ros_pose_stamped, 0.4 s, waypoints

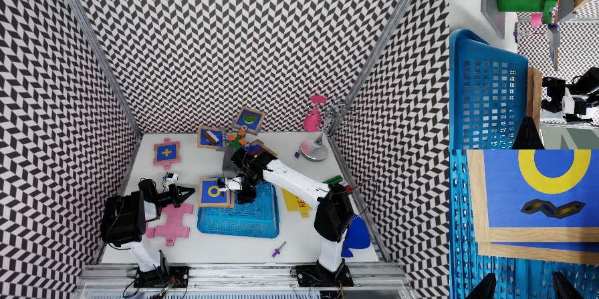R 271 1 129, -3 28 -96, 100 1 -3, 60. L 305 206 108, 32 -94 -5, 4 -4 100, 0. Camera -107 58 905, 63 1 -78, -1 -100 -1
right_pose: {position: {x: 0.2711, y: 0.0014, z: 0.1290}, orientation: {x: -0.699, y: -0.702, z: -0.088, w: 0.109}}
right_gripper: {position: 0.0600}
left_pose: {position: {x: 0.3046, y: 0.2063, z: 0.1085}, orientation: {x: 0.713, y: 0.127, z: 0.106, w: 0.681}}
left_gripper: {position: 0.0000}

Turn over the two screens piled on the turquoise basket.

right_pose: {position: {x: 0.2725, y: 0.0054, z: 0.1248}, orientation: {x: -0.700, y: -0.698, z: -0.103, w: 0.108}}
right_gripper: {position: 0.0599}
left_pose: {position: {x: 0.2937, y: 0.1930, z: 0.1147}, orientation: {x: 0.716, y: 0.091, z: 0.077, w: 0.688}}
